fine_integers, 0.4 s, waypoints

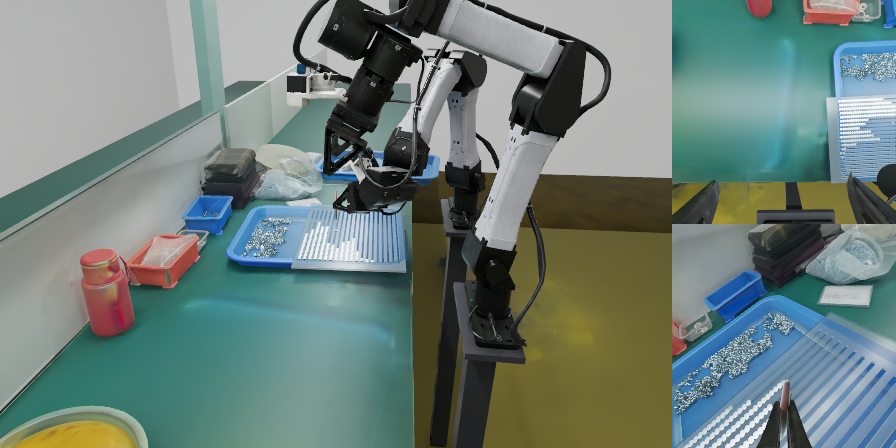R 310 -51 89, 80 -43 -41, -57 -77 -30, 3. L 275 274 302, 46 -1 -89, 0 -100 2, 92. Camera 173 1017 527, 12 -90 -41, -99 -13 0
31032,-5147,8944,23503,-10352,16539,348,27518,27441,30224,30368,116,7468,9160

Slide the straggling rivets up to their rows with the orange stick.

30913,-5256,8074,23429,-10089,16412,0,27514,27443,30250,30365,116,7484,9180
